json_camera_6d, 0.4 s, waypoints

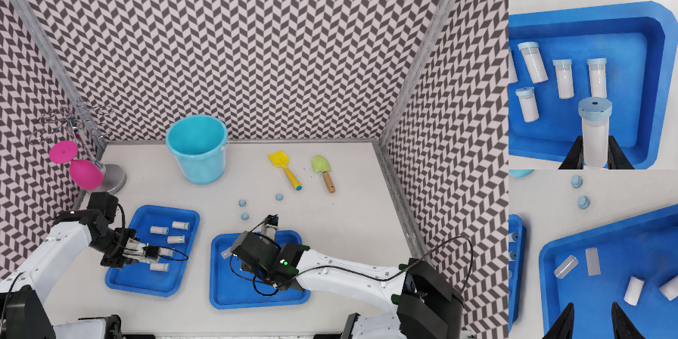R 4 234 811, -21 10 97, 95 27 18, 36. L -333 247 833, 23 53 81, -16 85 -51, 23. Camera 881, -1 -64 -77
{"right": {"position": [0.004, 0.234, 0.811], "rotation": [0.243, -0.958, 0.150, 0.946, 0.268, 0.181], "gripper": 0.036}, "left": {"position": [-0.333, 0.247, 0.833], "rotation": [0.960, 0.017, -0.278, -0.162, 0.845, -0.509], "gripper": 0.023}}

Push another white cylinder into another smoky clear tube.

{"right": {"position": [0.032, 0.277, 0.837], "rotation": [0.402, -0.813, 0.421, 0.913, 0.319, -0.256], "gripper": 0.035}, "left": {"position": [-0.350, 0.281, 0.832], "rotation": [0.973, -0.004, -0.232, -0.150, 0.753, -0.641], "gripper": 0.017}}
